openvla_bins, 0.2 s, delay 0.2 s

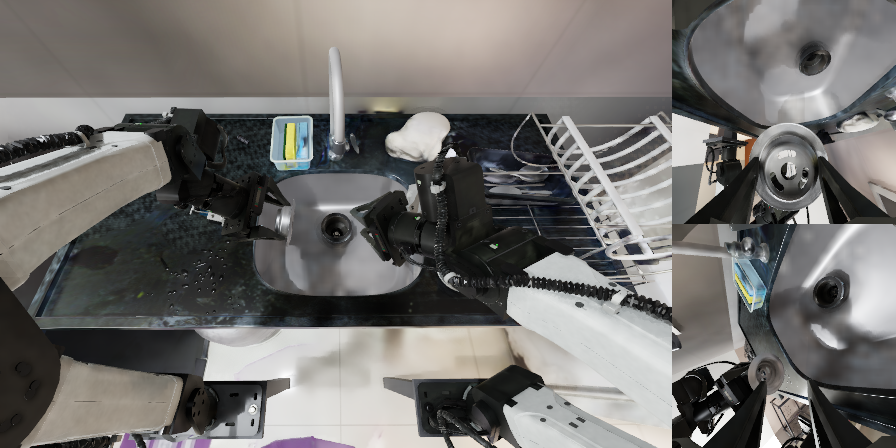R 45 -4 483, -59 -14 79, 43 78 46, 42. L -101 -6 509, 65 31 69, 10 -94 32, 61. Camera 559, 1 -46 -89

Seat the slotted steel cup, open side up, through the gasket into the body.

128 128 128 128 127 128 118 138 132 127 122 153 116 153
